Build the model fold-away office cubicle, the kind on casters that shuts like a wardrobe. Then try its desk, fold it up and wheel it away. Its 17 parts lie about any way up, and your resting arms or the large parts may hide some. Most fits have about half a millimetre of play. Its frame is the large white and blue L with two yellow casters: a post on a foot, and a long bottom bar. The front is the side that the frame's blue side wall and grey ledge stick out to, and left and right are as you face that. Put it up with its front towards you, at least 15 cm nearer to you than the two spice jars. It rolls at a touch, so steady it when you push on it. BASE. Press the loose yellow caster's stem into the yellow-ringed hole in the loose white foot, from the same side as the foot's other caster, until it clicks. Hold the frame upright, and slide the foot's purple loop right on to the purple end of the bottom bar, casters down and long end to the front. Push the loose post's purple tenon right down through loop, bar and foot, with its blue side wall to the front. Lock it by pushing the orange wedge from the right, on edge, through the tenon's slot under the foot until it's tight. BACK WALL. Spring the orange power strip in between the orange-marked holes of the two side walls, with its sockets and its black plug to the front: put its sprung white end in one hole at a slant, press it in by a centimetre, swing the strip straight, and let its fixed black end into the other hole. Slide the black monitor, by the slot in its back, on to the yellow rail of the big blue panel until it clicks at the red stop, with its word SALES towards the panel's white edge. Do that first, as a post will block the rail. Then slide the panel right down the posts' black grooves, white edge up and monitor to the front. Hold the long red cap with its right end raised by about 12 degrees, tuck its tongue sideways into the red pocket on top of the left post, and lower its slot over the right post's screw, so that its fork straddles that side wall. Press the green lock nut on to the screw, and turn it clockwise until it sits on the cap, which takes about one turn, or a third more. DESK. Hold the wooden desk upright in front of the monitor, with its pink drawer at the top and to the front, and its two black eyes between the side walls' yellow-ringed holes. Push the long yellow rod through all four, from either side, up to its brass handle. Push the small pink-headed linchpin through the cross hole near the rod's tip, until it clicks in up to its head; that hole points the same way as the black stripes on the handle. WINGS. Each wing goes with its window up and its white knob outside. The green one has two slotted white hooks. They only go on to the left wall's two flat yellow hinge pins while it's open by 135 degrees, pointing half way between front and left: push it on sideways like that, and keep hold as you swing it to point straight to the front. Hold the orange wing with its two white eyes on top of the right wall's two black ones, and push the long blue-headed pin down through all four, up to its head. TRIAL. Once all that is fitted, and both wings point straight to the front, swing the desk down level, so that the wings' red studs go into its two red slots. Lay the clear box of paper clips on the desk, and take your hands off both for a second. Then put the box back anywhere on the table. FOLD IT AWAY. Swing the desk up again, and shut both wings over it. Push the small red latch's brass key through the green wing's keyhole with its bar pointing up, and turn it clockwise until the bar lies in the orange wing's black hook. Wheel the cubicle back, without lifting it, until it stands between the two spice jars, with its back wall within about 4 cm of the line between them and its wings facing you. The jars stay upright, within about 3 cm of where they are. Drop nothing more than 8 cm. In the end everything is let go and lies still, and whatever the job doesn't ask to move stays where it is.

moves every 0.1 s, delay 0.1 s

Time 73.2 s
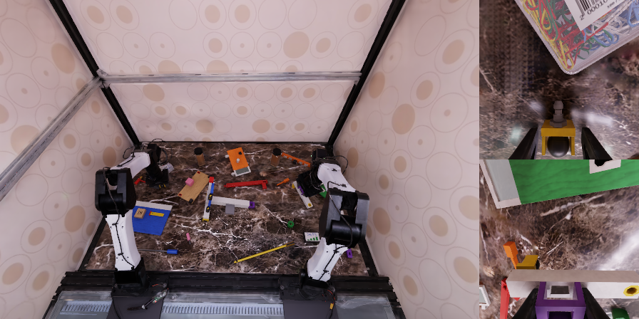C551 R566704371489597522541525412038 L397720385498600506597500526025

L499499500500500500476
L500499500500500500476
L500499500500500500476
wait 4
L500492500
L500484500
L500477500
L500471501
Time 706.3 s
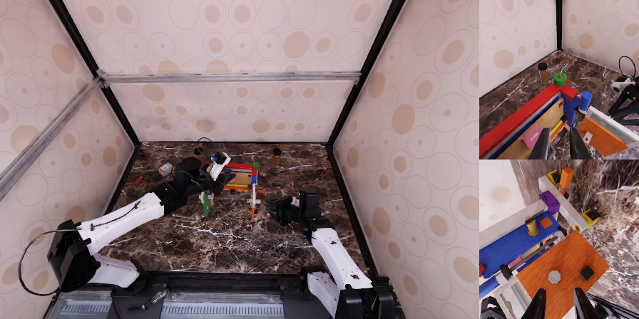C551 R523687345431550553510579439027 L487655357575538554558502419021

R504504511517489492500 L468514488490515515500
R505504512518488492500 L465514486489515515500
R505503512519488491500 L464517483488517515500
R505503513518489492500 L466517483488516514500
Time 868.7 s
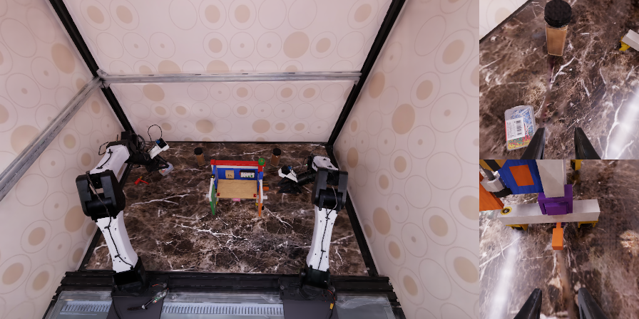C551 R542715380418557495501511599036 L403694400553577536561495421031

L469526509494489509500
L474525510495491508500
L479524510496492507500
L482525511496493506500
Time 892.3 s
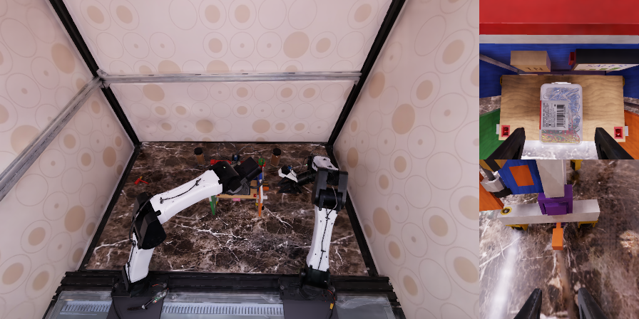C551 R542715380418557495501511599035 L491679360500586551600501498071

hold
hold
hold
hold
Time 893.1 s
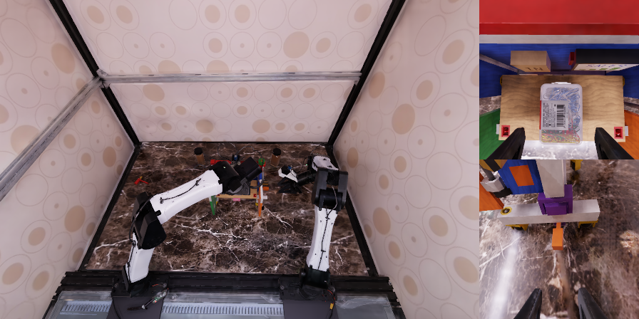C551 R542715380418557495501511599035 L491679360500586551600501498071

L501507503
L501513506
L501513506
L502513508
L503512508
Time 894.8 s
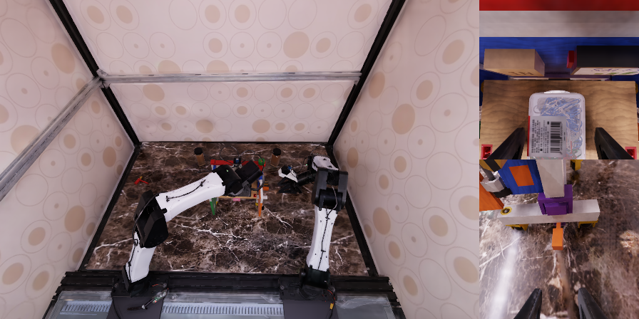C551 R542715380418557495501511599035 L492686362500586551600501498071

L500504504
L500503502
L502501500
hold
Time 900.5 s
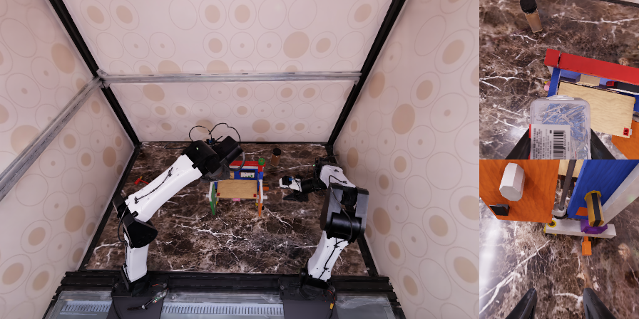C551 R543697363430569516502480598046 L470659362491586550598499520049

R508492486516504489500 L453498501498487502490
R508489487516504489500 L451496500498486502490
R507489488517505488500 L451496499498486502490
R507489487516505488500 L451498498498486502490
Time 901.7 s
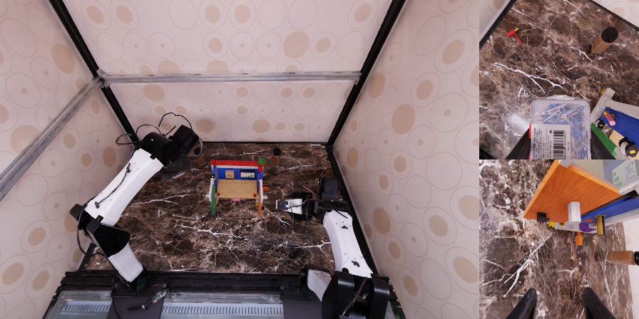C551 R541687343450571549508447585046 L432654361473586543583498555049

R496497498504515502500 L463504489497488502490
R497496502504516504500 L464506485497488502490
R496497504503518506500 L464509483497487501490
R492499501503519507500 L458513480497485501490
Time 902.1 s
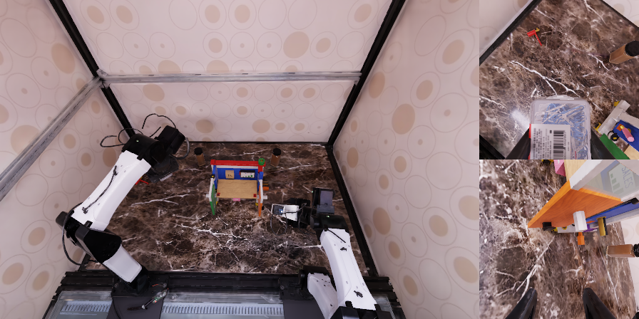C551 R538687339454569556520447582046 L420654357467586538575499566049

R495496504504516505500 L467509486498488501490
R496494506504518506500 L475519489499490501490
R496495506503519507500 L480530492499491501490
R493497503503520508500 L477541490498490501490
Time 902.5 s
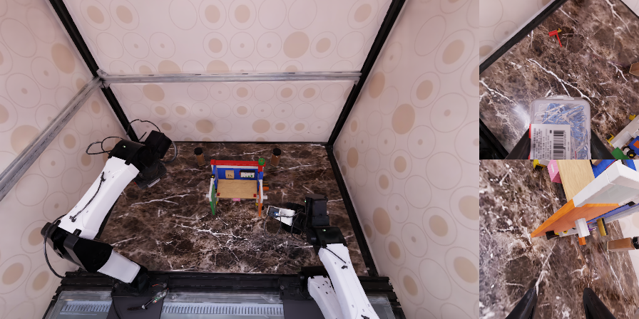C551 R534687335457567561532448579046 L410659352463587533567500574049

R497496507503517507500 L483529496499492500490
R498493508504519507500 L491529502501495500490
R497491508505520508500 L496534505502497500490
R493494505504520509500 L497545502
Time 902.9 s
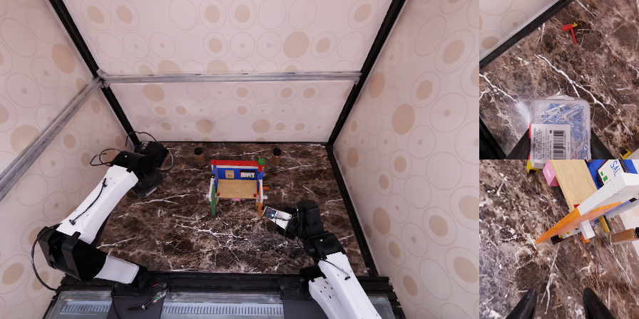C551 R530688332461565565544451576046 L406669350460587530562501578049

R497492507505519508500 L497536503
R499491509505521509500 L498533506502497500490
R498490508506521510500 L499535507503498499490
R495489506506522511500 L498544504
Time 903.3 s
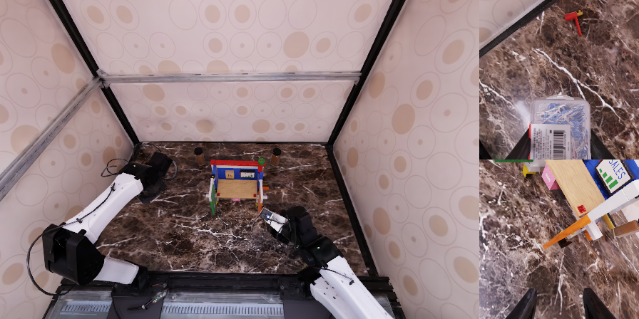C551 R527688329465565568555455571046 L406681350460587529562502579049

R497489508506520510500 L498536503
R498488508506521510500 L499535504
R498489507506522511500 L500537505503499499490
R494490504505523511500 L499546501
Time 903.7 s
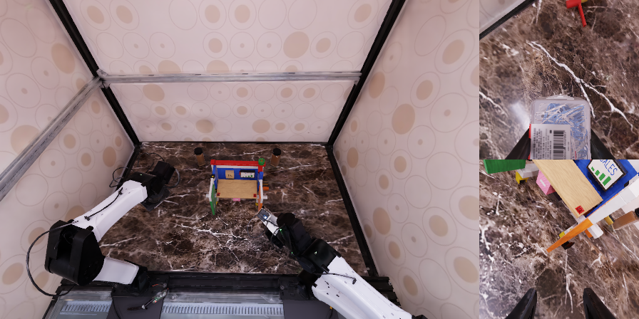C551 R524688327469562572566459563046 L405693350460587530561501579049

R497491506505520510500 L499537501
R499489506505522510500 L500538504
R498485505507523512500 L500542506
R493483501507523513500 L499551502
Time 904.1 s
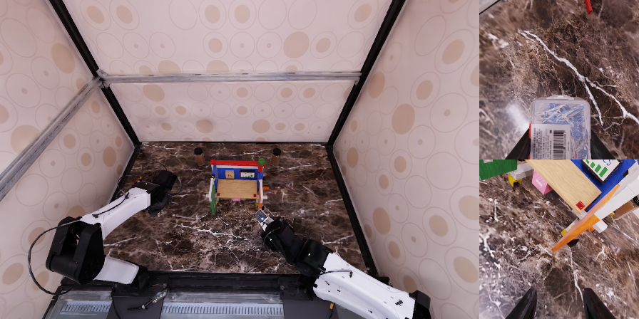C551 R522690325477563574575463555046 L405704350461586531561499579049

R494481504507520512500 L499542501
R492478503508525515500 L499525502
R488478500509528517500 L500511504
R481478495510530519500 L499507502
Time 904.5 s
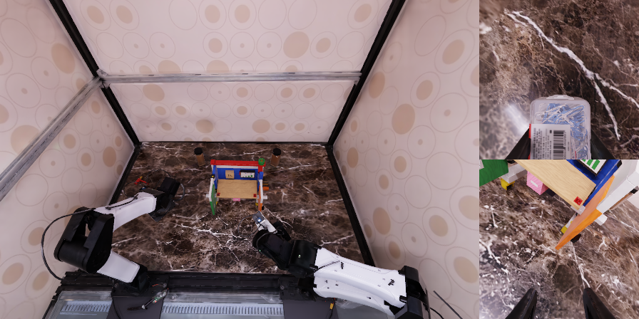C551 R518689322484562577584467543046 L406712350461586532561499579049

R481479495511532521500 L498508497497499501490
R479481499514533524500 L497509496496499501490
R476483503516532525500 L497509495496499501490
R473489515518525524500 L497508495497499501490
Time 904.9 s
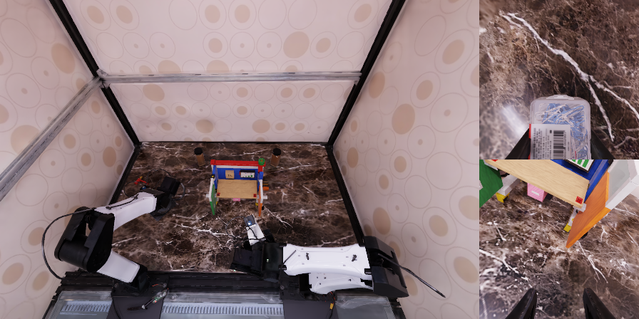C551 R510688318499558581595475519046 L406713350461586531561499579049

R469495525519518522500 L498505496
R467499531519512521500 L498503497
R472495526516508517500 L499503498
R474495532517505514500 L499502498
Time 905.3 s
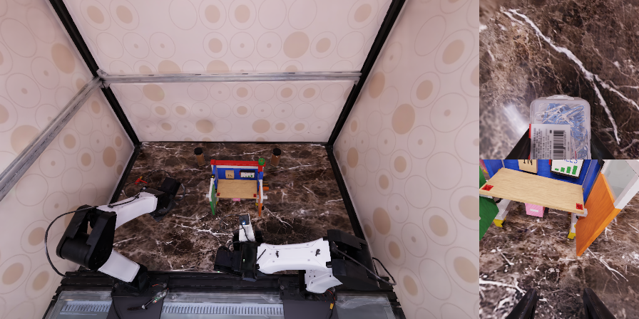C551 R502691323503550587599488503046 L405714350460587530561500580049

R476495538519504510500
R478497543520504508500
R480496537519502506500
R481491532517501507500
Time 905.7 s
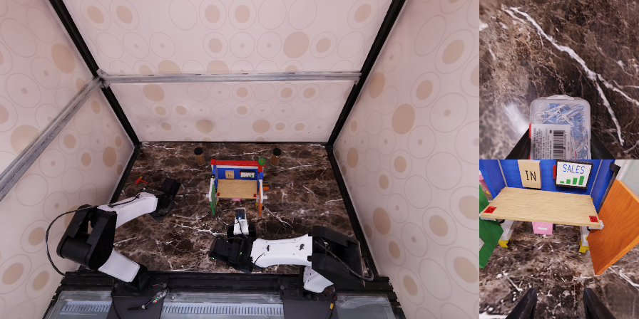C551 R497695333503541591600493500046 L405714349460587529560501580049

R484489529516502507500
R487489527514503506500
R491491523513503505500
R494491519511503504500
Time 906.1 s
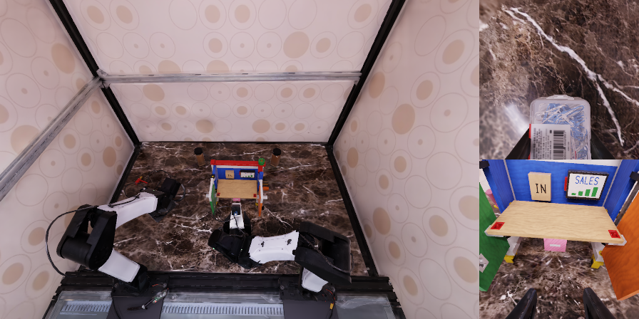C551 R493695340500534594600496502046 L405714349460587529560501580049

R496491516510503504500
R497491514509503504500
R498493513508504504500
R499495513508504504500
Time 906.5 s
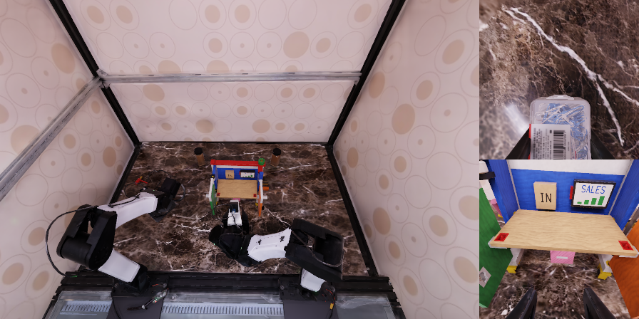C551 R491695343499529596600497502046 L405714349460587529560501580049

R500496512507504504500
R501495510506504504500
R502494507505503504500
R502495505505503503500
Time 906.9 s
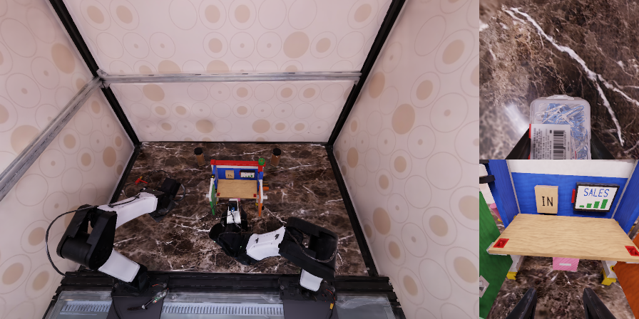C551 R490695346499527596600497502046 L405714349460587529560501580049

R503496504504503503500
R503497504504503503500
R504498504504503502500
R503497503503503502500
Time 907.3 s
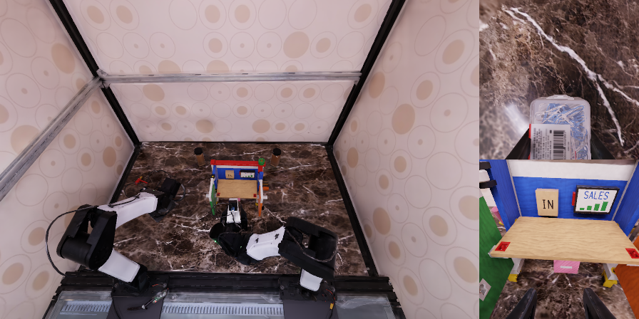C551 R490695346499526597600498502046 L405714349460587529560501580049

R503496502503503502500
R502495502502503502500
R501496501502502502500
hold
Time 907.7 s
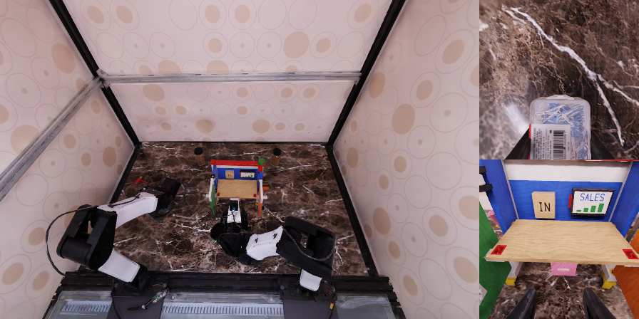C551 R491694347501524597600499499046 L405714349460587529560501580049

hold
hold
L500503500
L500506500
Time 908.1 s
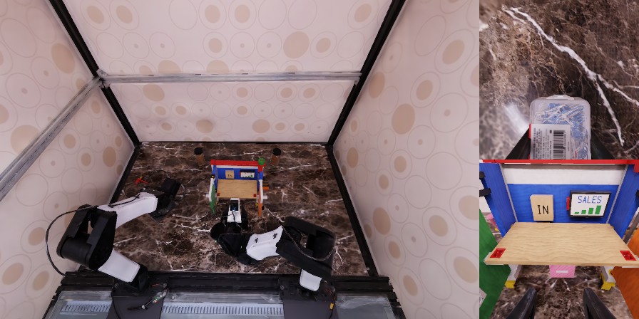C551 R491693347501523597600500498046 L405714349460587529560501580049

L500507500
L500508501
L500510502
L500509501
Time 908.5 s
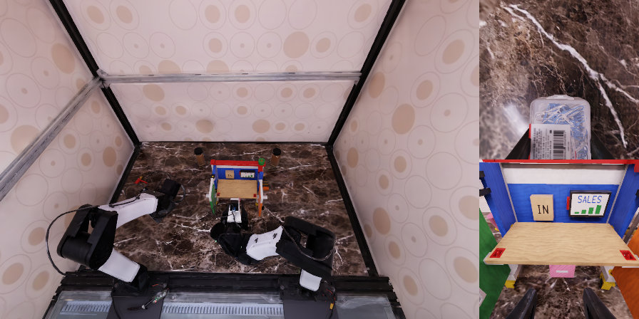C551 R491693347501523597600500498046 L405716349460587530560500580049

L500509501
L500507501
L500508501
L500508501
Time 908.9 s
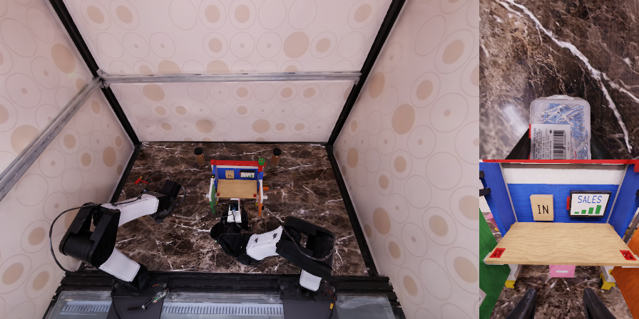C551 R491693347501523597600500498046 L405718349460587530560500580049

L500507501
L500505501
L500503500
L500503500
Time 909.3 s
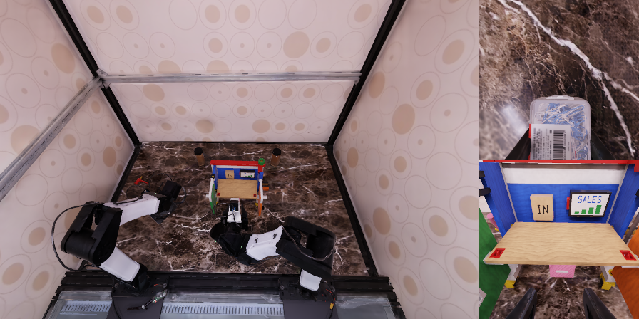C551 R491694347502523597600500498046 L405719349460587530560500580049

L499503499
L499503499
hold
hold
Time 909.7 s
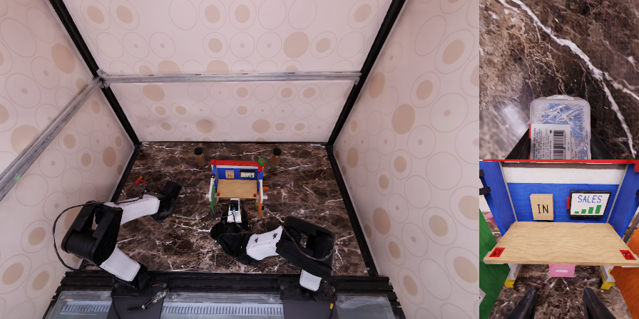C551 R491694347502523597600500499046 L405719349460586530560500580049

hold
R500502509 L500501499499500500516
R501505518 L500501499499500500516
R502506525499500501500 L500501499499500500515
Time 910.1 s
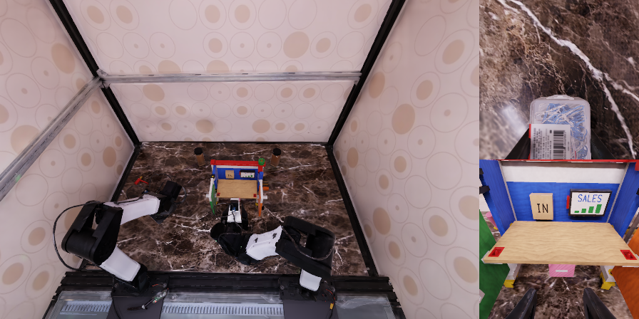C551 R492695348503524597600499498046 L405720349459586530560501580062

R500503528
R496498521 L504493498
R493496515501498503500 L507487496
R493495510501498502500 L511478493
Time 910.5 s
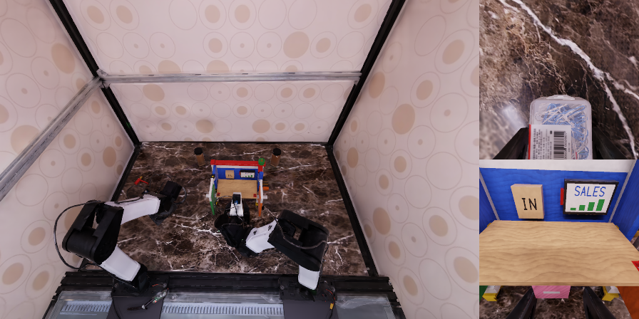C551 R493698355504525597600498496046 L405720348459587528560502580063

R494495509502498502500 L515467493
R496496507 L519459494503501499500
R497496505 L519457491503502500500
R497495503 L518466492505509500500
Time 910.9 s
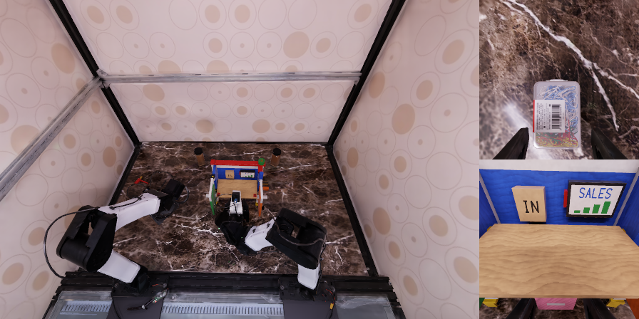C551 R493698357504525597600499497046 L410711347461587531562499579063

R497495502 L517473493506515499500
R498496502 L517479497509520499500
R498496502 L518484499509524499500
R498496502 L522486503511527498500
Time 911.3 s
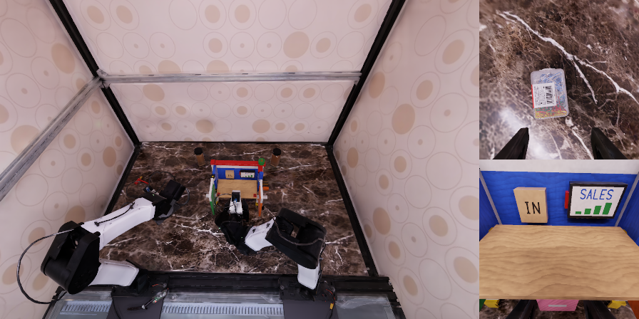C551 R492697357503524597600499497046 L414704345467584543573494568063

R499497502 L524486508512528497500
L527485510513529496500
L529484511513529496500
L531483511513530496500
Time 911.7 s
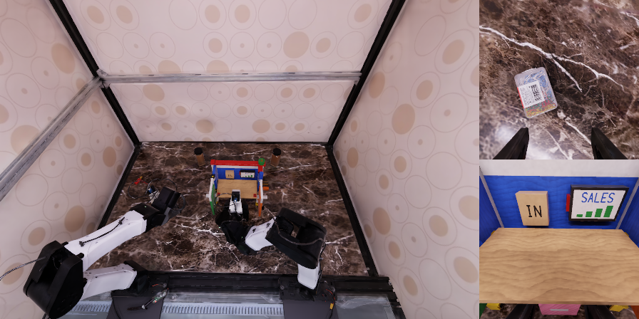C551 R492697357502524597600500498046 L418702345480580557587487548063

L532482511514531496500
L533482511515531495500
L532481511515531495500
L533479511515531495500
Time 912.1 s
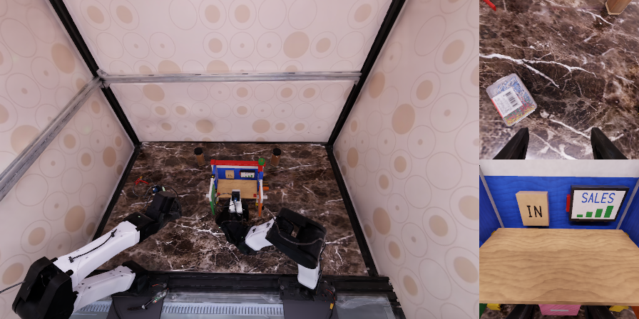C551 R492697357502524597600500498046 L424700346499574567596482522063

L532477511516531494500
L532477511517531494500
L532476510517531494500
L533474509518532494500
